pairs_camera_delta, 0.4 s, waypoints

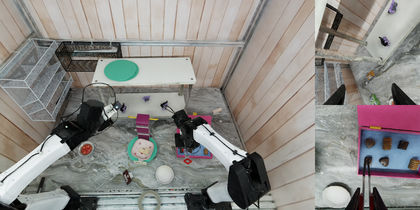R 133 203 828, 0 50 87, 100 -3 1, 19. L -250 31 754, -2 -30 95, 54 80 26, 69. Camera 882, 1 -63 -78

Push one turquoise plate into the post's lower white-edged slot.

R: position x=+38 y=-15 z=+28 rotation rx=+2.2 ry=-2.8 rz=-1.4 grip=-6 | L: position x=+19 y=-39 z=-15 rotation rx=+9.3 ry=-2.2 rz=+8.3 grip=+1
